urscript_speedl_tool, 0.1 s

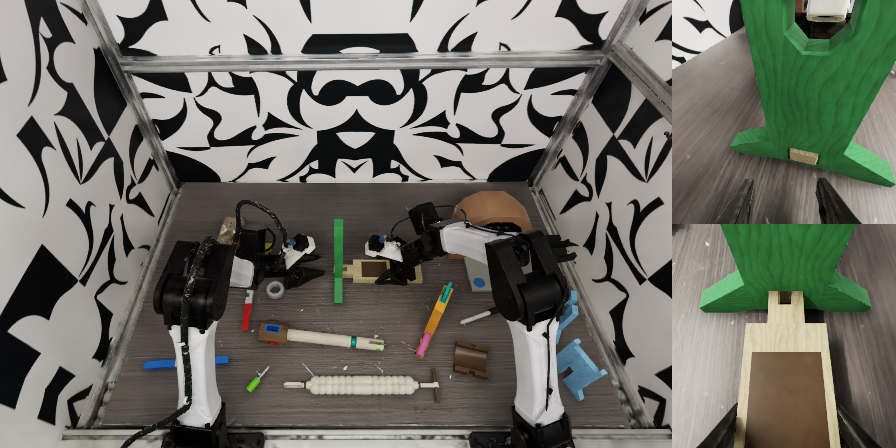R 110 854 537, -70 71 2, 2 -1 100, 60. L -51 836 544, 91 33 25, 25 5 -97, 43. Camera 882, 0 78 63, 100 0 0

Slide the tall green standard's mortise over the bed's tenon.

speedl(in_tool([0.000, 0.000, 0.000, 0.00, 0.00, 0.00]), a=5) # right
rq_move(124) # right
speedl(in_tool([-0.025, -0.031, 0.073, -0.48, -0.02, 0.12]), a=5) # left
rq_move(132) # left
